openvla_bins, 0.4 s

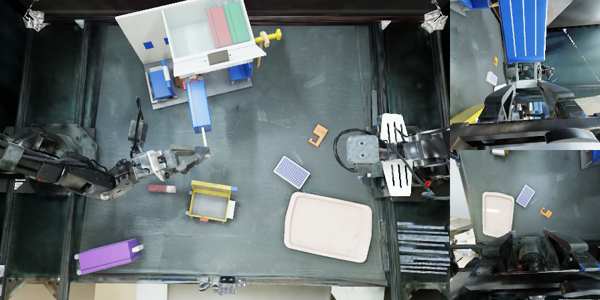R 289 24 663, -29 15 95, 1 -99 16, 63. L -42 6 669, 93 -35 7, 2 -16 -99, 46. Camera 867, -1 -17 -99

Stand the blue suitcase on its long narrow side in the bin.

128 128 128 128 128 128 255 128 114 146 125 128 126 139
